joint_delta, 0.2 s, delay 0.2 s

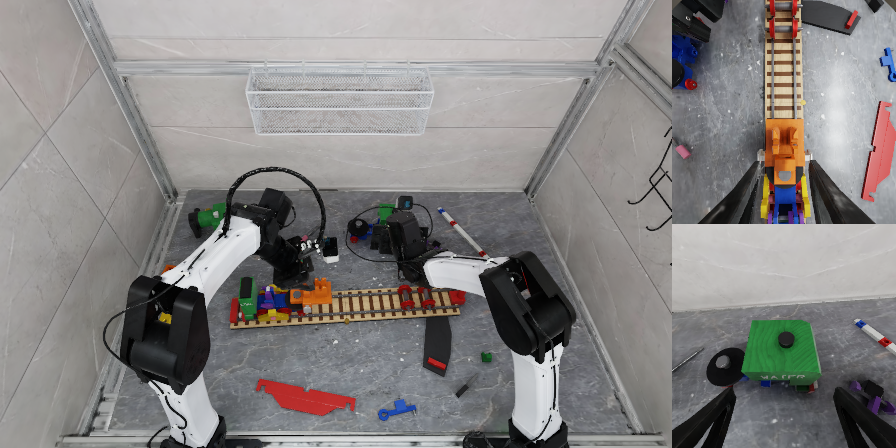R joints 29 118 70 15 23 19, 513 -100 101, 86 2 -50, -2 -100 -6, 93. L joints -17 102 83 -60 28 66, 334 118 153, 3 -50 -86, -100 -6 0, 46. Camera -120 65 888, 64 -1 -77, 0 -100 1

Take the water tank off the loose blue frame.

R499500500508499500501 L500500500500500500501
